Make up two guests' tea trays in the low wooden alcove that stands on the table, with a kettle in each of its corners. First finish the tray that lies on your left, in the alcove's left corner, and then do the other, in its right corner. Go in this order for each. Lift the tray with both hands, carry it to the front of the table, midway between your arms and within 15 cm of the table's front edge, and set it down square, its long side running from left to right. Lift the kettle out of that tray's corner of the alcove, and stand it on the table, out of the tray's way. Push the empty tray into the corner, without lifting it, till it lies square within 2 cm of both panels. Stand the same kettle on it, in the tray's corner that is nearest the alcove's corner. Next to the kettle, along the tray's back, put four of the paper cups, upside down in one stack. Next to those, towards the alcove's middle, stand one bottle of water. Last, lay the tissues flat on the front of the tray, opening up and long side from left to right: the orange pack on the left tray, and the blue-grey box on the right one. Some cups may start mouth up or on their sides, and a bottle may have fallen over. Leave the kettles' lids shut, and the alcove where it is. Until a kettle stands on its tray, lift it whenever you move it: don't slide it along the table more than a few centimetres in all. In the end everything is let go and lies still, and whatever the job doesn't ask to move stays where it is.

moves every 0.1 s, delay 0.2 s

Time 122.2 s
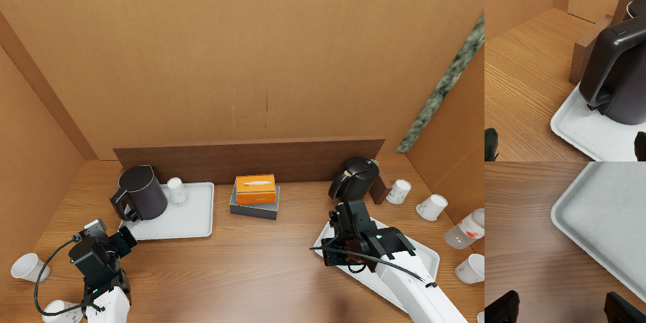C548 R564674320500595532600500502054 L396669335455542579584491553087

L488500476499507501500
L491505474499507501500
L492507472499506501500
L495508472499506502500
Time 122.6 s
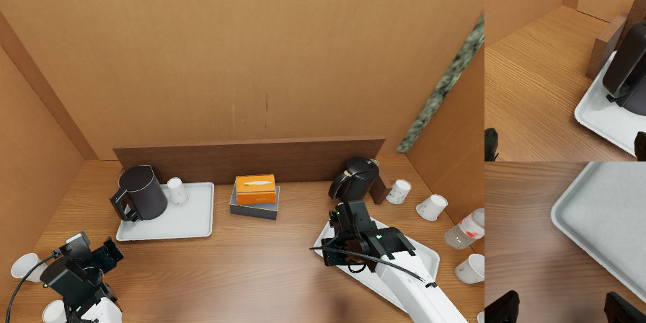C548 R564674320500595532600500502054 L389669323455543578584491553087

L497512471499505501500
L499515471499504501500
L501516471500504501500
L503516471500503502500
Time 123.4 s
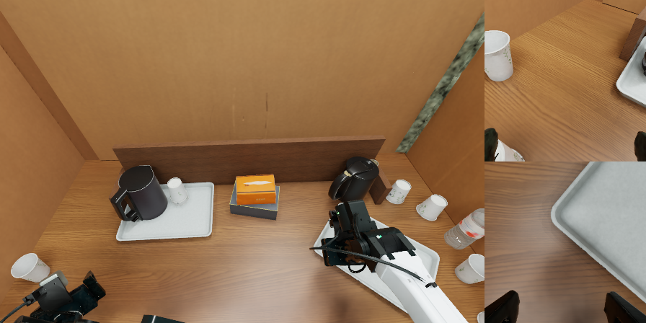C548 R564674320500595532600500502054 L383674300449542575581494558087

L507526474503501498500
L507524474503500500500
L507520474503500502500
L506517473503499504500
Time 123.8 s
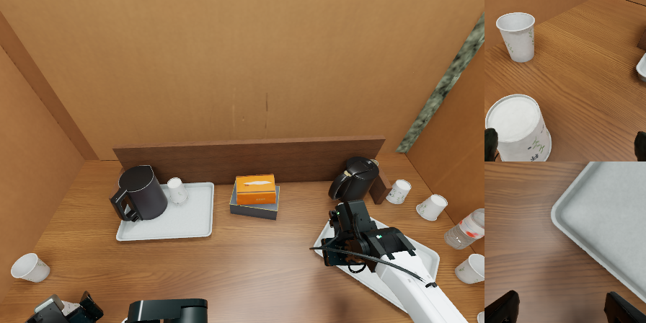C548 R564674320500595532600500502054 L383680290445541573578493563087

L504516473503499506500
L497512474502501508500
L490507476500502510500
L489500484499503510500
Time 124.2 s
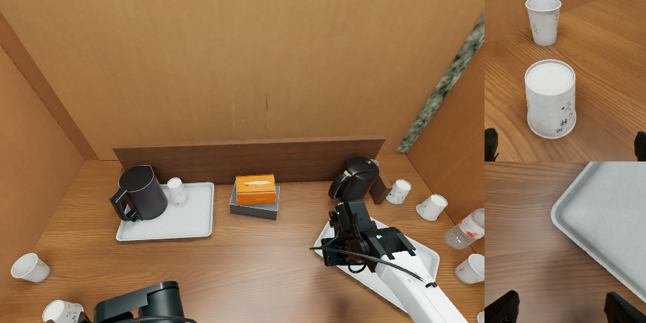C548 R564674320500595532600500502054 L383687278439540569573493568087

L493501499500504507500
L500507511502504501500
L505510513504503497500
L505513514506502494500
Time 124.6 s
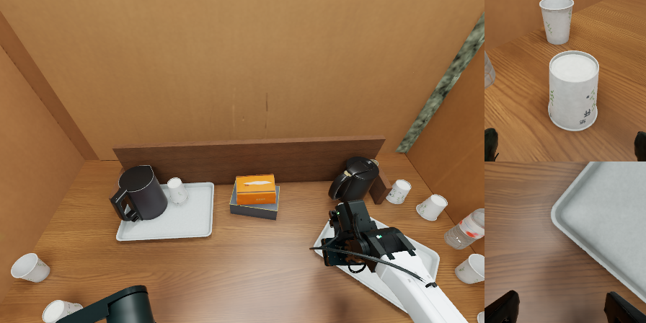C548 R564674320500595532600500502054 L379687274437536568574503567087

L499512512504501495500
L497512512504500494500
L497513511504499493500
L498513508504499493500
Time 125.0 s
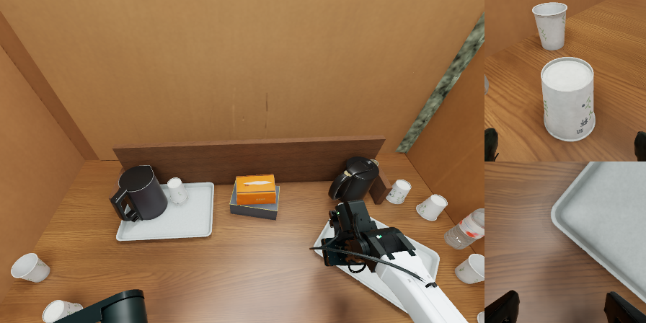C548 R564674320500595532600500502054 L378688278438534571576503565087

L499512507503499493500
L498510506503499495500
L497509505502499496500
L497510505502499495500
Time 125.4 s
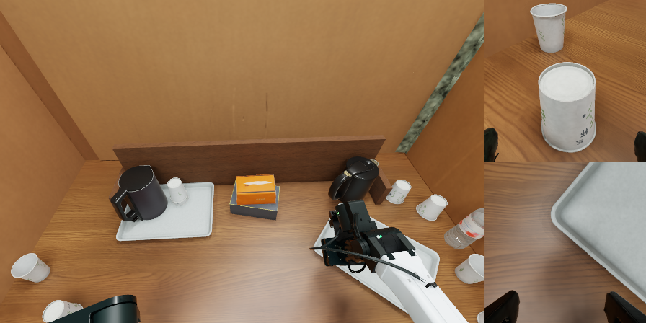C548 R564674320500595532600500502054 L376688280438534571576503565087

L500510504502499495500
L501510503502499495500
L503510502502499495500
L503510502501500495500
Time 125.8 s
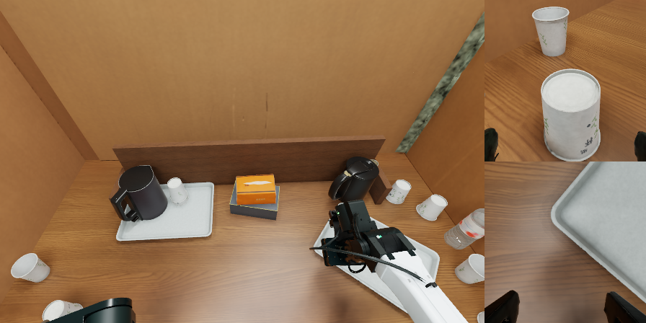C548 R564674320500595532600500502054 L374688281437533570575502566087

L504510502501500496500
L503509502501500496500
L503508502501500497500
L502504501
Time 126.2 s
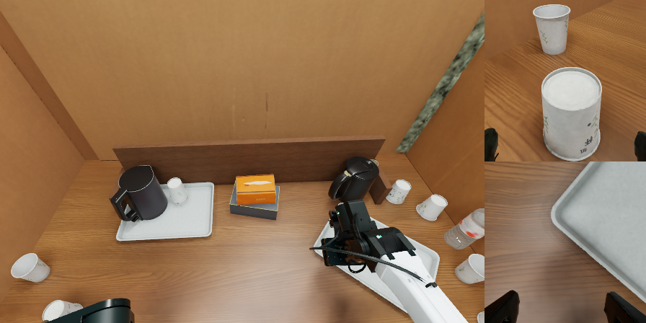C548 R564674320500595532600500502054 L375690281438535570575500566087

L501502501
hold
hold
hold
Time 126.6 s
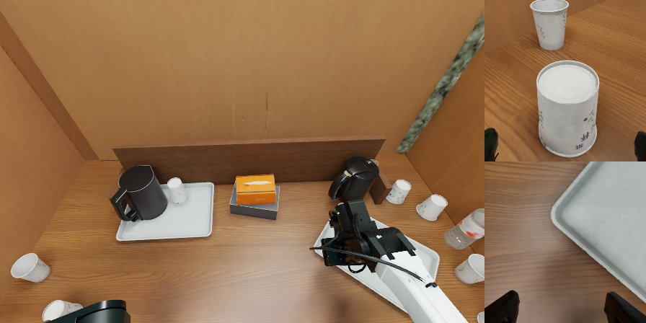C548 R564674320500595532600500502054 L375691281438535570575499566087

hold
L493505508
L485511517500500499500
L477514522501499497500
L472513521501497496500
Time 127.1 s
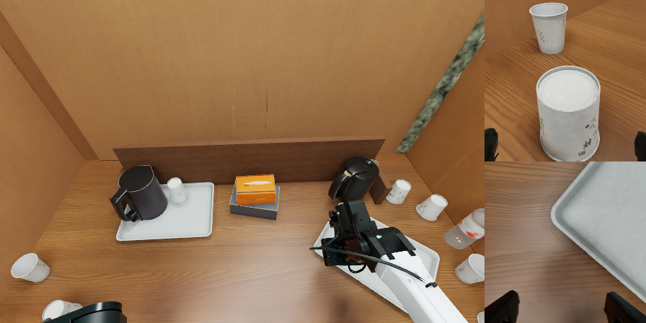C548 R564674320500595532600500502054 L373691284439533572577503564087

L471509517501496497500
L472506513501495498500
L484505505501495497500
L495504499500496497500
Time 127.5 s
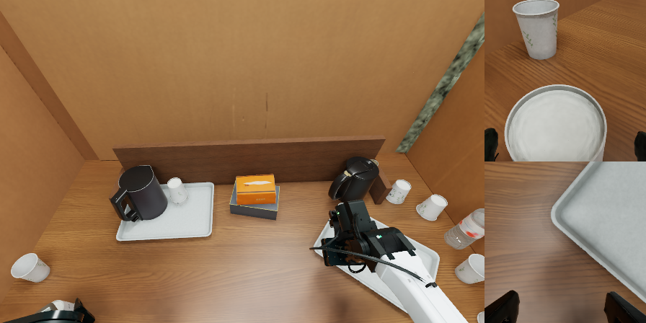C548 R564674320500595532600500502054 L367695293440534573577501563087

L497500496500497499500
L497499497
L498499498
L498499498
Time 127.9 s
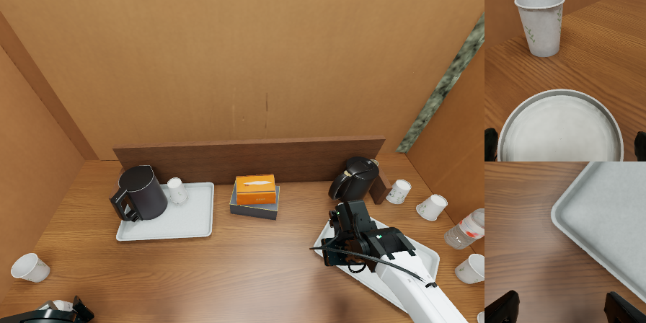C548 R564674320500595532600500502054 L366697293439535571576498565087

L498499498499499500463
L498499498499499500463
L498498498500499501483
L498497499500499501492
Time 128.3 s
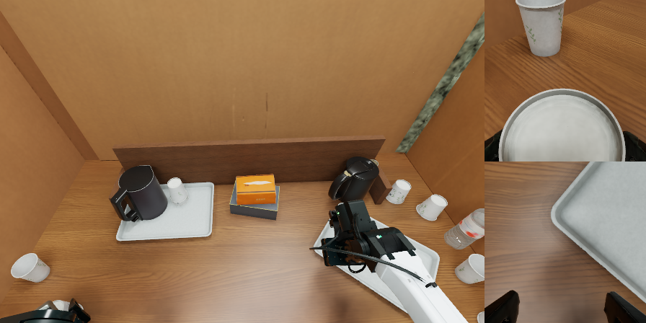C548 R564674320500595532600500502054 L366697293439536571575498566064

L498498499500499501492
L498498499500500501492
L497489499500500503490
L496480499500500504490
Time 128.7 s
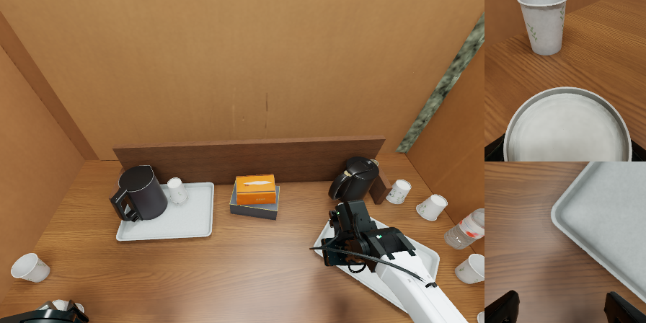C548 R564674320500595532600500502054 L366697293439536570575498566059

L494473500500500505490
L491470500500500505490
L494470504500501504490
L497469509500501503490
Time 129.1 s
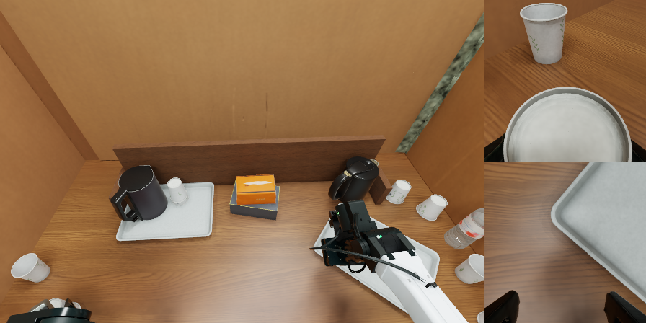C548 R564674320500595532600500502054 L366692293438535570575499566059

L507475520500502501490
L515480528500503498490
L517484531500502496490
L518486531501502496490
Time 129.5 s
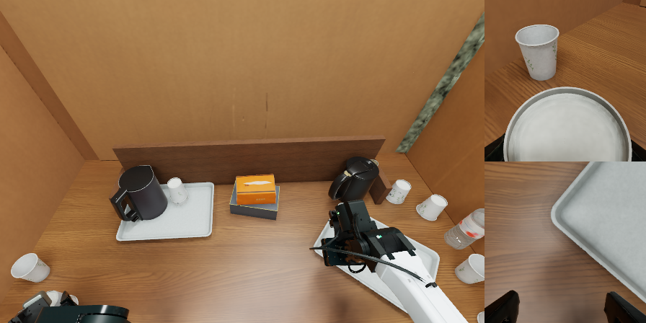C548 R564674320500595532600500502054 L368683298441535572577500564059

L516486530501501496490
L515485530501500496490
L513483531501499496490
L511480531502499497490
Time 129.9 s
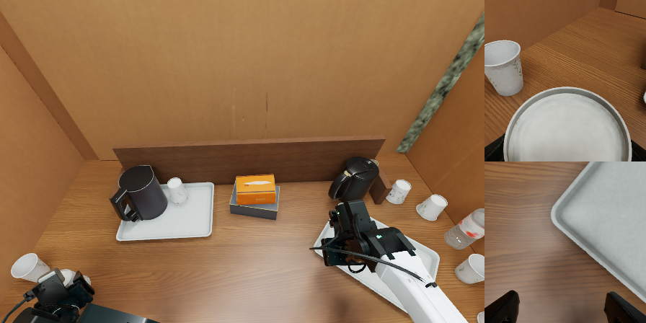C548 R564674320500595532600500502054 L375678309446536576581497559059

L510479531502498498490
L510478531502498499490
L511480530502497498490
L511480529502497498490
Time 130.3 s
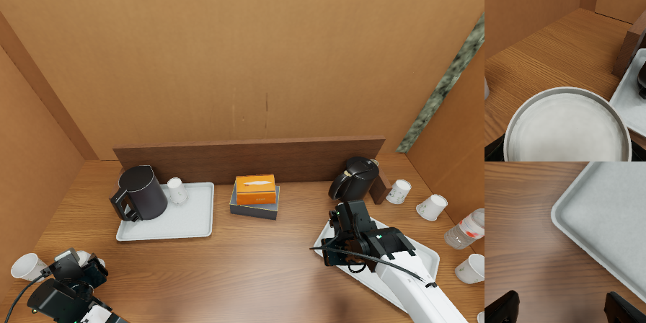C548 R564674320500595532600500502054 L383675320451538578583494556059

L512480528502496498490
L513479528503496499490
L514481528503496499490
L514483528502495498490
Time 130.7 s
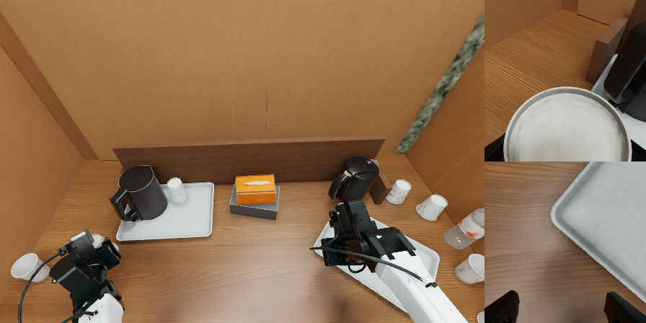C548 R564674320500595532600500502054 L390671331454540580584491553059

L515489529500495498490
L515494530499494497490
L516495529498494498490
L516491528499494499490
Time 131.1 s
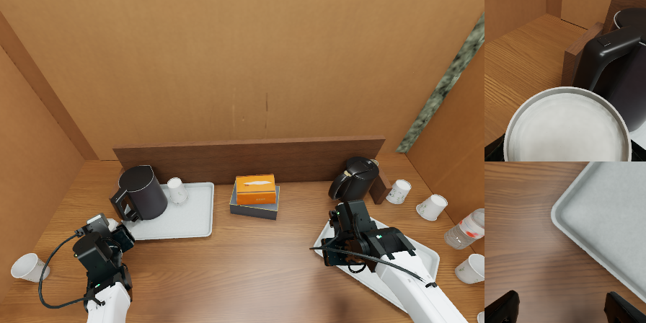C548 R564674320500595532600500502054 L400668342457540581585489551059

L517486528501493500490
L518485528502493501490
L520486527502493501490
L520486526502492501490
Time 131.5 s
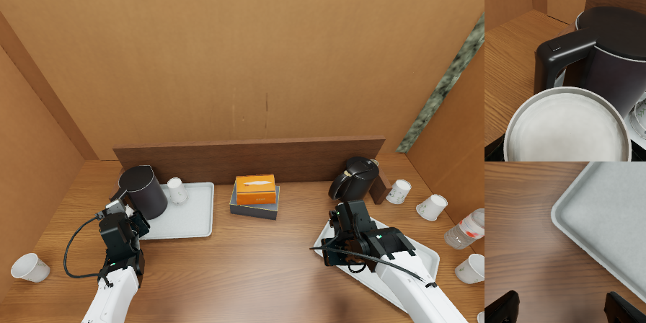C548 R564674320500595532600500502054 L408666351457542580585489552059

L521486526502492502490
L521486526502492502490
L521487527502492502490
L520486528503492503490
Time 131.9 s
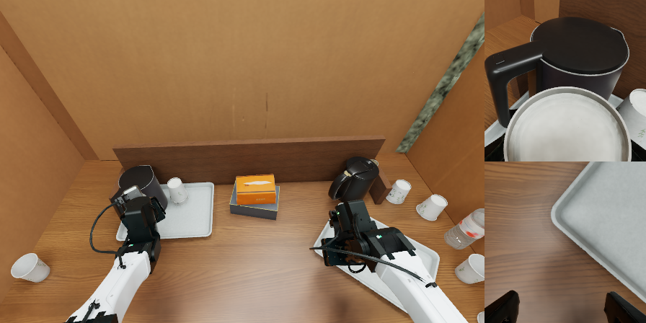C548 R564674320500595532600500502055 L418663360455540580584489553059

L520487529503492503490
L519488529502492504490
L517488531502491504490
L516489533503491504490
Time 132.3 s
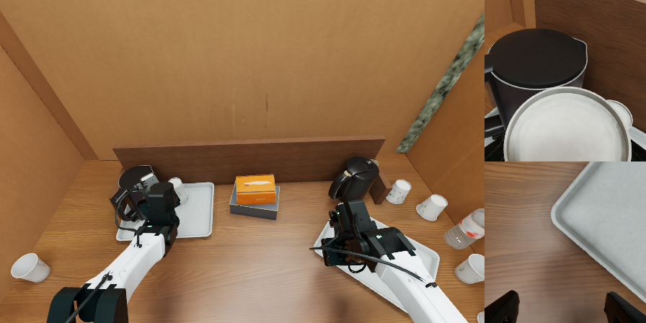C548 R564674320500595532600500502055 L429659371451537579582490556059

L511489536503492505490
L507490538503492506490
L494492538503491506490
L484495537503491506490
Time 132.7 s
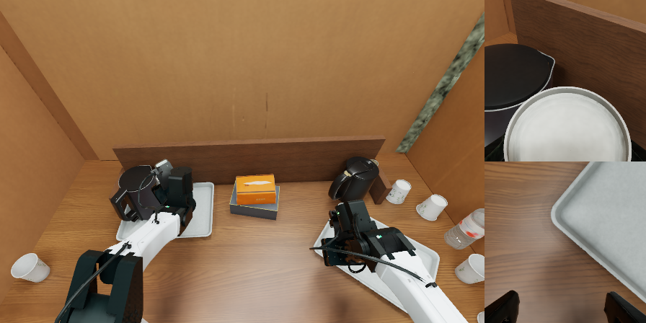C548 R564674320500595532600500502055 L434656382445533577579492560059

L483497526502493505490
L488502524500496504490
L491504523500497503490
L493504523500498503490
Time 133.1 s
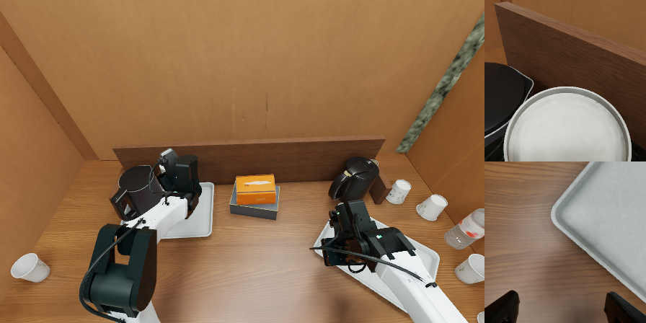C548 R564674320500595532600500502055 L433656392441529575577493564059

L493510513499498502490
L493512506499498502490
L493512503499498502490
L493516501497498502490
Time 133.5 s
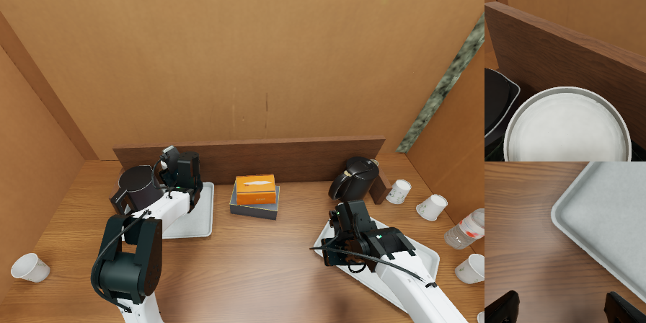C548 R564674320500595532600500502055 L433657397440527575577492564059

L493520499496498502490
L492523498495498502490
L492524497495498502490
L492523497495498502490
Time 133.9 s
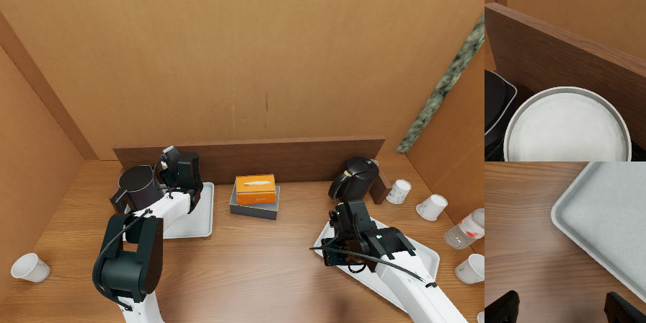C548 R564674320500595532600500502055 L433658397440526576577491563059

L493519498496498502490
L493516499496498502490
L493514499496498502490
L493514499496498502490
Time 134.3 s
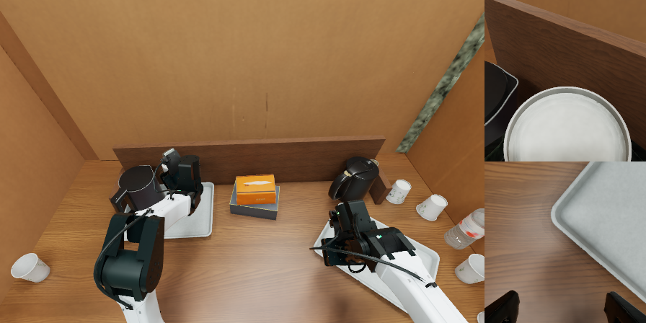C548 R564674320500595532600500502055 L433660396440527576577492563059

L493514499496498502490
L493514499496498502490
L493512499497498502490
L495507499
L497502499
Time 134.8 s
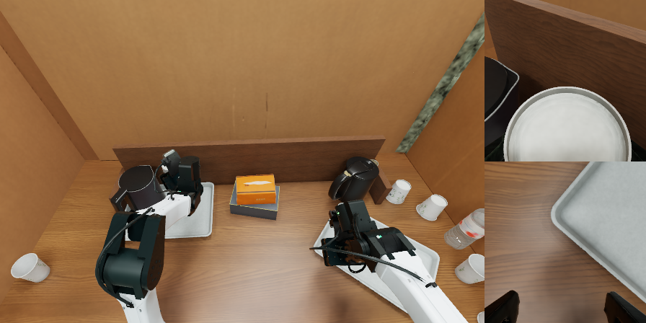C548 R564674320500595532600500502055 L432663396439528574576494564059

hold
hold
hold
L501501499
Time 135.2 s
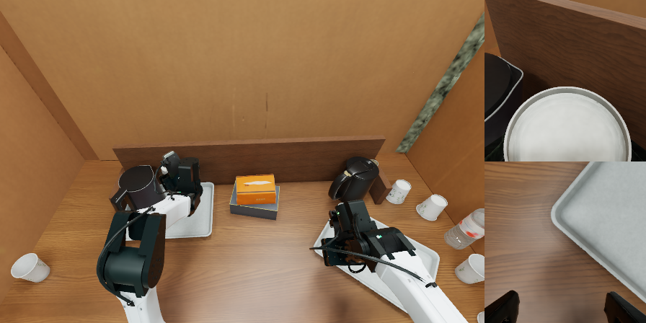C548 R564674320500595532600500502055 L431664396438528574576496565059

L502502497
L502501497
L502500499
L502497500
L502497500
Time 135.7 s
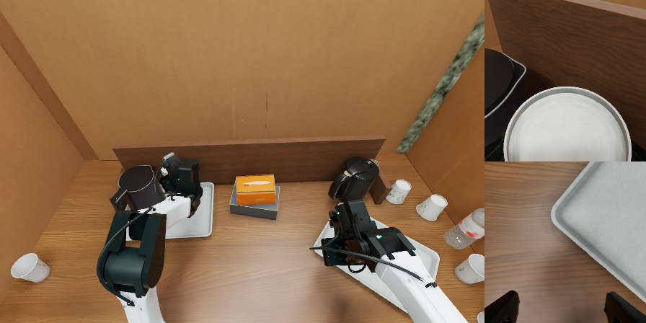C548 R564674320500595532600500502055 L431665395438529573576496565059

L502497500
L502497500
L502497500
L502497500
L502497500
L502497500
L502498500
L501497500
L501497500
L501498500
L500497500
L500498500
L500498500
L500498500
L500498500
L500498500
L500509501498500500490
L500520502496500500490
L501527502494500500490
L501535503493500501490
L501541503492500501490
L500542502491500501490
L500533501493500501490
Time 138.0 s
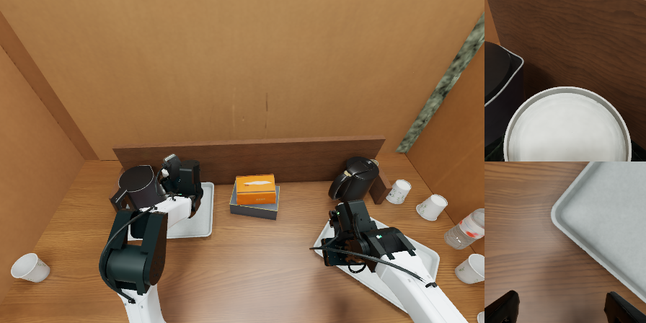C548 R564674320500595532600500502055 L431669396438530572575498566059

L500530501494500501490
L500530501494500501490
L500529500494500501490
L500529500494500501490
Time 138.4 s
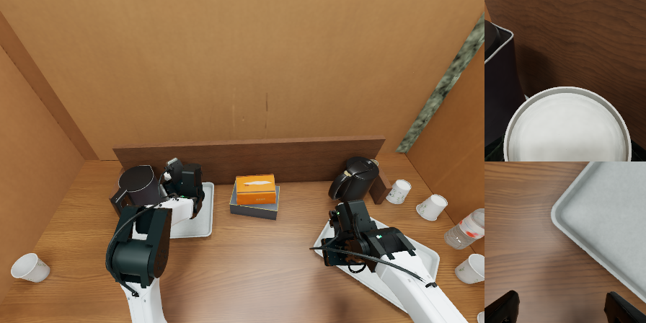C548 R564674320500595532600500502055 L431674396438532571575501566059

L500526500494500501490
L500525499494500501490
L500517499496500500490
L500508499498500500490
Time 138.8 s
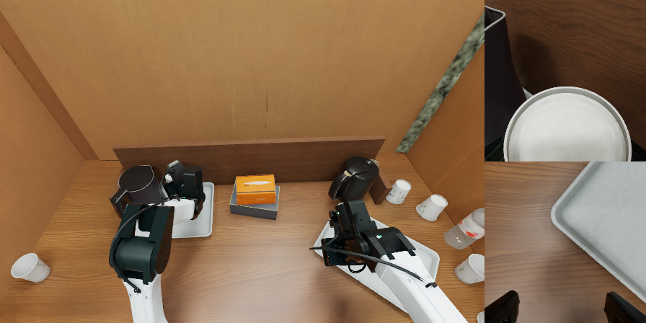C548 R564674320500595532600500502055 L431678396438534571575502566059

L500508499498500500530
L500509500498500500530
L500509499498500500518
L500508500
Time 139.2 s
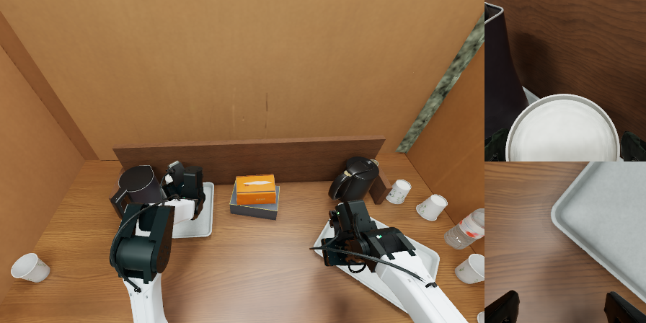C548 R564674320500595532600500502055 L431679396438534571575502566087

L500509500
L500509500
L500508500
L500508500
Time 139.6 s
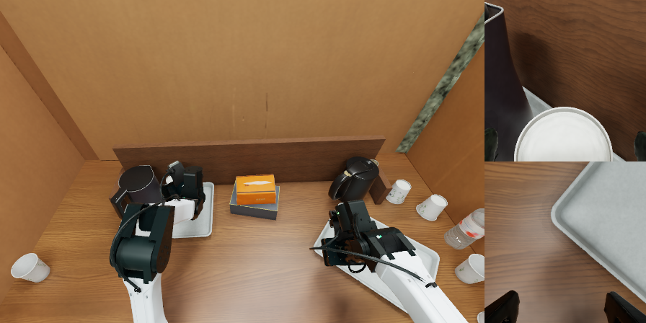C548 R564674320500595532600500502055 L431679396438534570575503566087

L500508500
L500507500
L500505500
hold
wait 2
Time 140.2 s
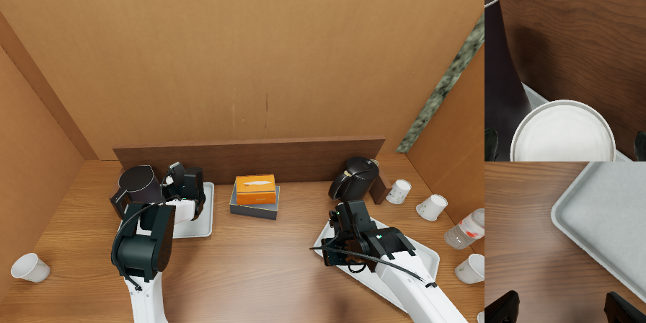C548 R564674320500595532600500502055 L431680396438535570575503566087

L509494490
L518487480
L517484479
L521469479505500500500
L521463476506499499500
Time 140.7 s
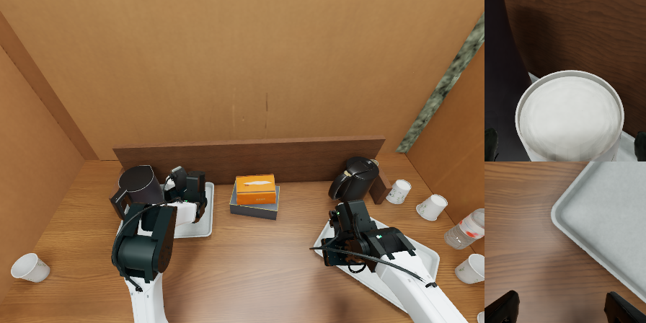C548 R564674320500595532600500502055 L434684392438538568576507565087

L515467470502501499500
L508468469500503499500
L490470469496504499500
L481473471493506499500
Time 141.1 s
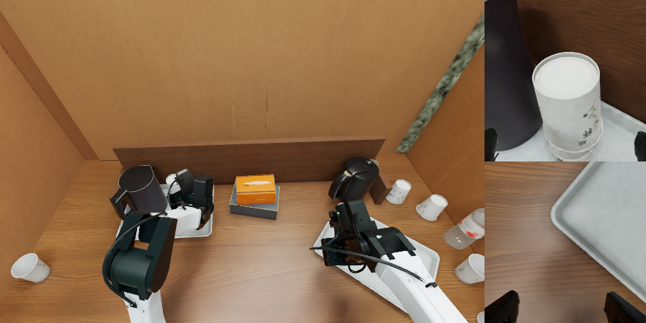C548 R564674320500595532600500502055 L440679384440540569577509563087

L483478480494506498500
L479481480492508499500
L480484477488511499500
L477482474486513499500
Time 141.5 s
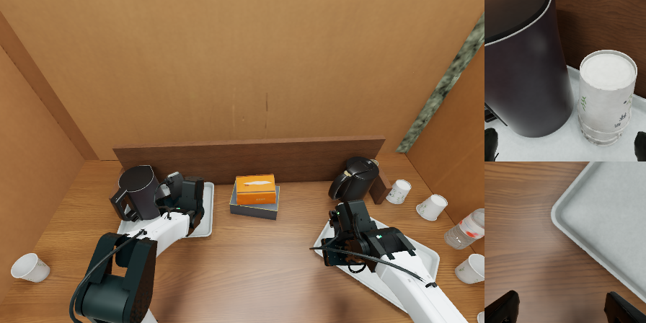C548 R564674320500595532600500502055 L435674374442547567579514559087

L477477477487515498500
L477472482489516499500
L478467487490517500500
L477466489490517500500
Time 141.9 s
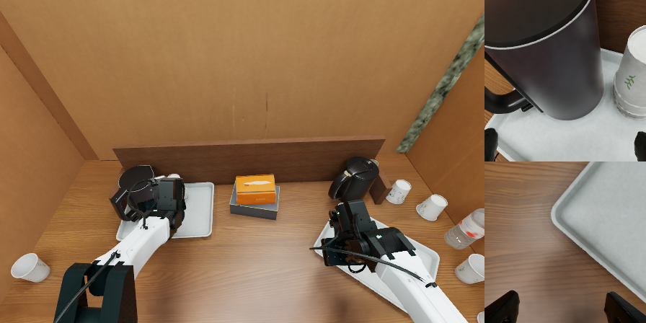C548 R564674320500595532600500502055 L424671363449562560584524548087

L476466490491518501500
L475472488489518501500
L474476487487518502500
L472482489486519501500
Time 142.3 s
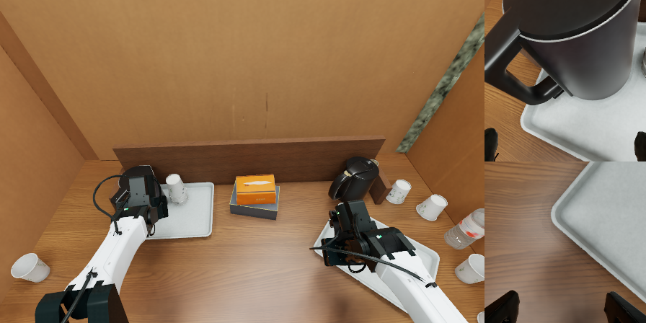C548 R564674320500595532600500502055 L413668356456573552589531533087

L470489491485519501500
L469493491483519501500
L469491490482520501500
L466485491484519502500
